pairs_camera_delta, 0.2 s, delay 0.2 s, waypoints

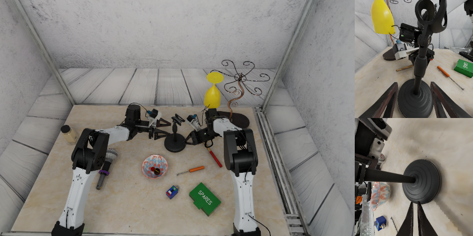R 44 122 1028, -78 38 49, 53 0 85, 9. L -47 55 1005, 99 12 5, -4 70 -71, 61. Camera 895, -1 -66 -75

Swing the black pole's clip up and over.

R: position x=+1 y=+0 z=+1 rotation rx=+0.4 ry=+0.2 rz=+0.4 grip=+1 | L: position x=-18 y=-10 z=-20 rotation rx=+2.3 ry=+1.7 rz=+0.0 grip=+1
